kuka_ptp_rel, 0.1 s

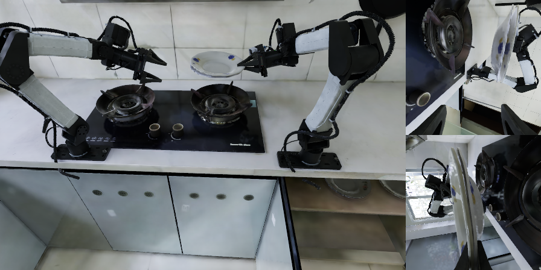R joints 15 80 53 -18 -70 45, 261 -169 592, -1 97 -25, 2 -25 -97, 7. L joints -31 71 48 -14 50 -63, 217 121 588, 5 -92 -38, 6 -38 92, 64. Camera -583 -101 997, 75 7 -66, 7 -100 -3

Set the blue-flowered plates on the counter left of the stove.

R: PTP_REL {A1 2.69, A2 0.69, A3 0.67, A4 1.39, A5 -0.03, A6 0.77}
R: GRIP(0.0)
L: PTP_REL {A1 -0.09, A2 0.00, A3 0.08, A4 0.09, A5 -0.17, A6 -0.26}
L: GRIP(64.3)
